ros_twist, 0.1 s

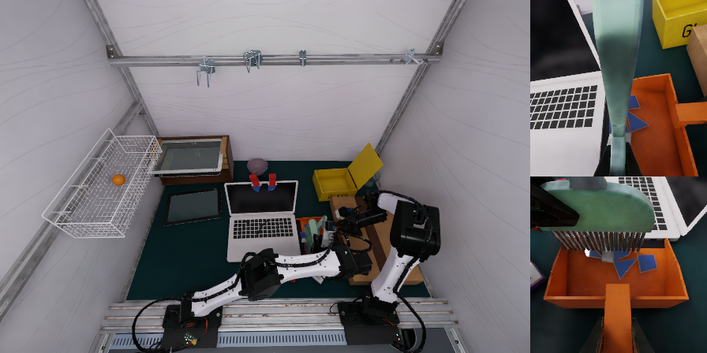R 291 -244 73, -2 81 -59, 100 2 0, 21. L 240 -150 108, 85 16 -50, 4 -97 -24, 11. Camera -134 52 890, 66 0 -75, -1 -100 0

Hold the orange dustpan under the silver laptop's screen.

right_twist: {linear: {x: 0.002, y: -0.003, z: 0.003}, angular: {x: 0.00, y: 0.00, z: 0.00}}
right_gripper: {position: 0.000}
left_twist: {linear: {x: -0.022, y: 0.113, z: 0.085}, angular: {x: -0.09, y: 0.03, z: 0.01}}
left_gripper: {position: 0.000}
